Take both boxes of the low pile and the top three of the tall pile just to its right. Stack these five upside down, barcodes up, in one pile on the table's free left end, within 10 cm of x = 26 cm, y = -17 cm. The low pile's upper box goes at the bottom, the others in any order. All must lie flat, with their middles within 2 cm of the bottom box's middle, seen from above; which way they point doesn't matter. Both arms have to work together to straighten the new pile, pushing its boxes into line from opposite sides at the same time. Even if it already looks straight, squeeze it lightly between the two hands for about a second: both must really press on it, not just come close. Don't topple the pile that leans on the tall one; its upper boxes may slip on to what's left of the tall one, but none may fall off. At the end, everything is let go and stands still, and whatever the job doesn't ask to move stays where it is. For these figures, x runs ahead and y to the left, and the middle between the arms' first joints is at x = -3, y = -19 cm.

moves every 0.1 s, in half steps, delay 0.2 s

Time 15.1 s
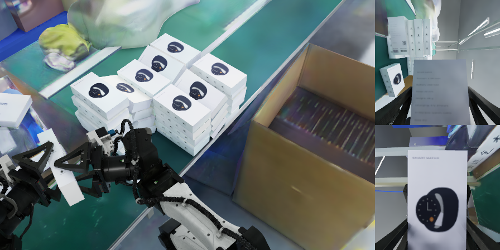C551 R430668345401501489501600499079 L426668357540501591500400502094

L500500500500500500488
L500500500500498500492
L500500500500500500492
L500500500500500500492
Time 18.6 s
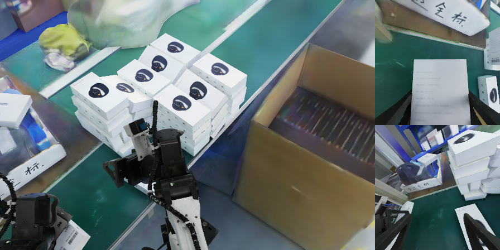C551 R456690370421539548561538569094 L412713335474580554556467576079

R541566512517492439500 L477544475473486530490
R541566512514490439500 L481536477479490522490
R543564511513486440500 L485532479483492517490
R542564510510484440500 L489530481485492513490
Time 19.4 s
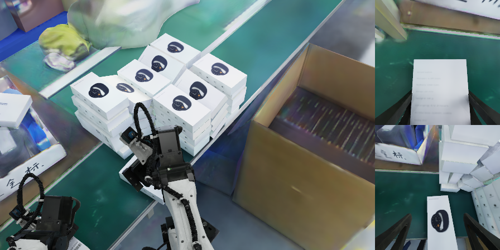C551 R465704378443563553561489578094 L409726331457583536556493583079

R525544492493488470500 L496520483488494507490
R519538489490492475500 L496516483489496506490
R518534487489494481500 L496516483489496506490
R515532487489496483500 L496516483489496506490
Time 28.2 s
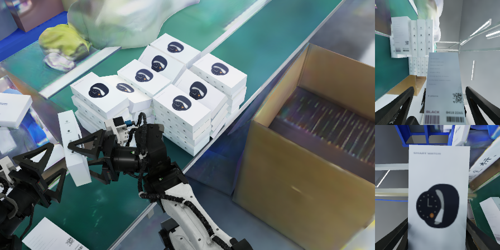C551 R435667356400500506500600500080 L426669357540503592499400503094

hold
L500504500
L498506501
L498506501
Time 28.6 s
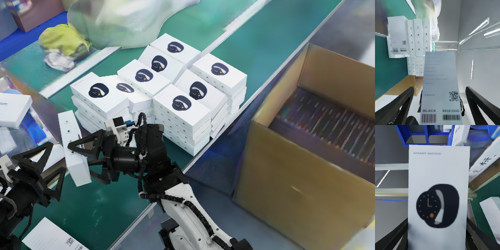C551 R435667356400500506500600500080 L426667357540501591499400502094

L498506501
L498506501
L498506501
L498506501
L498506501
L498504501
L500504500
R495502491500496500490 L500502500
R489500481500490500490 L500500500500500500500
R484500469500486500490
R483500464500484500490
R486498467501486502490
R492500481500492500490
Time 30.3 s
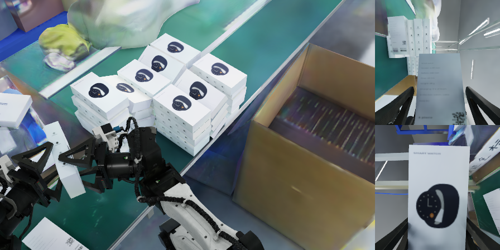C551 R432668348400500494500600499080 L426667357540501591499400502094

R494498484503492500490
R496498485503494500490
R497494487504494502490
R499494493
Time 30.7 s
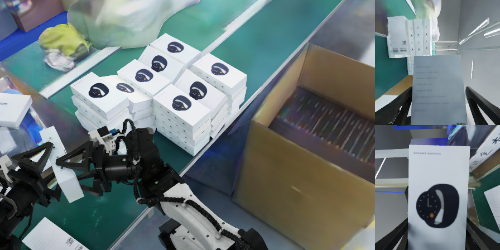C551 R431668346401500490501600498080 L426667357540501591499400502094

hold
R500496500
R500496500
R499494498
R500494497
R502494499
R500494500
R500496500
R500494500
R500494500
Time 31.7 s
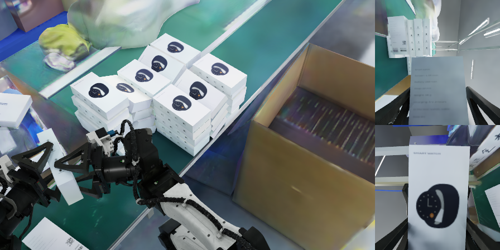C551 R430668344401500488501600499080 L426667357540501591499400502094

R500494500
R500494500
R500494500
R500494500
R500496500
R500494500
R500496500
R500496500
R500496500
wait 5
L500500500500500500477
L500500500500500500477
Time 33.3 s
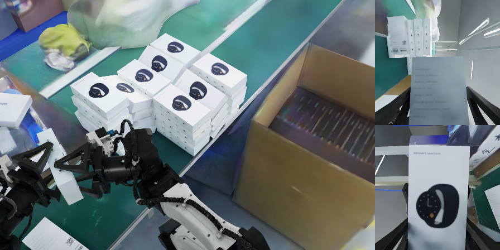C551 R430668344401500488501600499080 L426667357540501591499400502094

L500500500500500500488
L500498500500500500492
L500500500500500500492
L500500500500500500492
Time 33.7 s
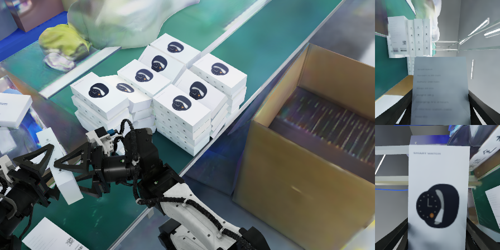C551 R430668344401500488500600500080 L426667357540502591499400502079

R500500500500500500515
R500500500500500500515
R500502500500500500511
R500512500
R500514500495500497500
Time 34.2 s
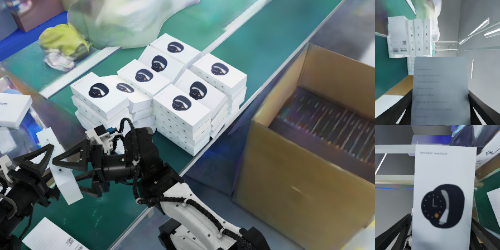C551 R430666344401499488498600502093 L426667357540502591499400502079

R500512500
R508512509495504497500 L495500491
R517512517495508497500 L492500481
R532512533499516496500 L483506467495498507490
R544514544502522493500 L479514453489496512490
R555514548511526488500 L472530448479490522490
R558514545516526484500 L470548452472488529490
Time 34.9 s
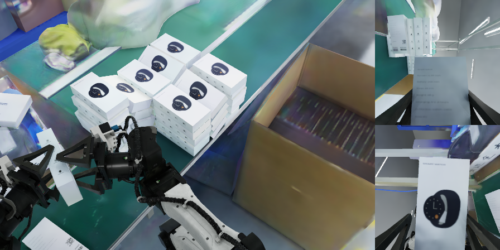C551 R433666348400499494498600503093 L426667355541502591500400502079

R558512538522524479500 L475566461464486535490
R557512531525522477500 L472578466458482537490
R553516526525520474500 L467582470456478541490
R553522526523518471500 L466572471458478543490
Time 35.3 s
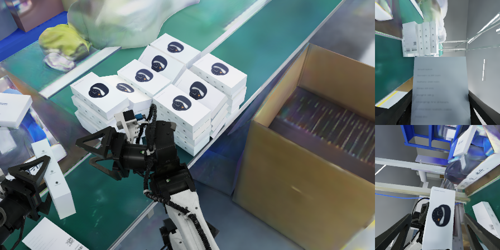C551 R443663358401502514505598518093 L424670349537517591513402513079

R552524525523516468500 L468556474462480545490
R552526525523514468500 L474544475464482548490
R550530526520512465500 L474542472466482549490
R550532526519512463500 L470544470464482548490
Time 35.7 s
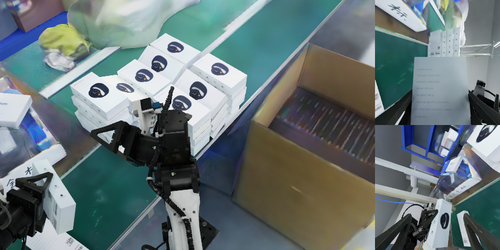C551 R452662365405511531522591535093 L420683344523543587528411536079

R549528524519510463500 L467546470464482548490
R548528523519510461500 L464544470464482548490
R547530526518508459500 L466546471464480548490
R550530529517510458500 L466554471461480548490
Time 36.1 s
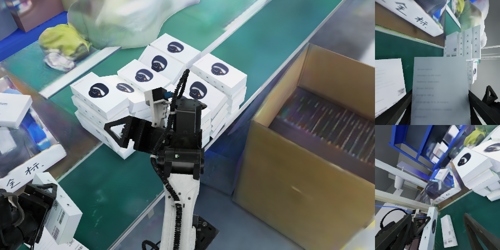C551 R460662372412522543542579545093 L418690340508561579543427553079

R552530535514510454500 L463560471459480547490
R554532533513510453500 L460568471457478549490
R555530535512506451500 L458570468457478549490
R555532535510506450500 L459568466456478550490
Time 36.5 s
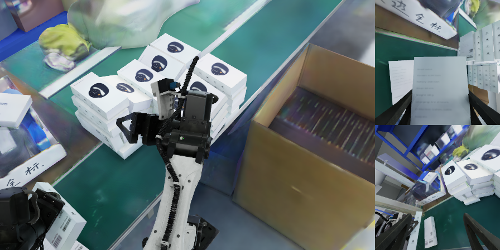C551 R468663379421533552560561552093 L417696337490572568553446565079

R555534535506504448500 L458562468459478547490
R555534535503502448500 L458558468460480546490
R556534536501500448500 L460550468465482539490
R556534536501498448500 L464544470468484534490
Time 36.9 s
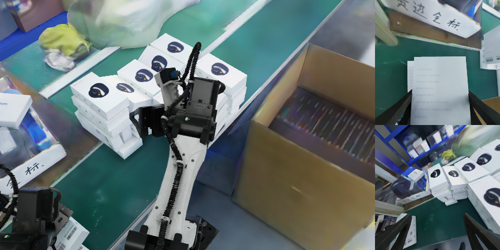C551 R476665388432545558574538556093 L414706334471580553556470577079

R558536535498496447500 L471536475475486526490
R557538534495494447500 L475532476478488521490
R558540535492492447500 L479532478480490517490
R554540533489488446500 L482532478480492514490
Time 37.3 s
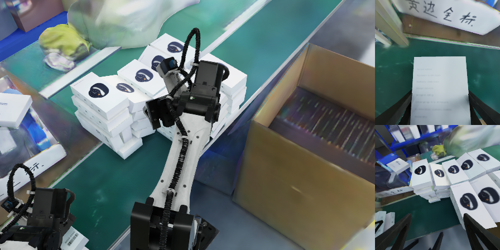C551 R484667397446558561580514558093 L412712332460581543556485581079

R554542533486486449500 L485534479482492513490
R552544532483482449500 L485534479482492513490
R546554527479482455500 L485536479482492513490
R537558519475482464500 L485534479481492511490
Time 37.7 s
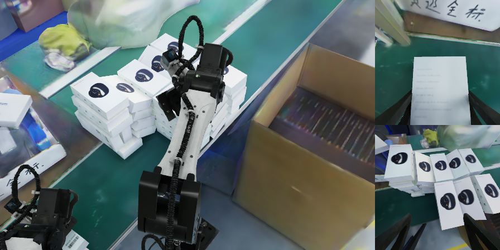C551 R493669406460569560578491562093 L411716331458582539556490582079

R525556505474486475500 L485528479483492511490
R517554496473490483500 L483524480485494510490
R511550491473492489500 L485520479486494511490
R507546489474494493500 L485522479486494511490
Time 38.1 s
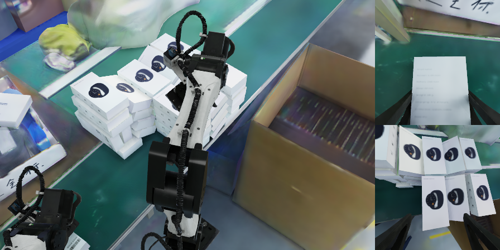C551 R499675413470579554570481568093 L411719331458583536556493583079

R504544489475496495500 L485522479485494510490
R502540483477496498500 L485522479486494511490
R499536483477498501500 L485520479486494511490
R497536481478498502500 L485520479486494511490
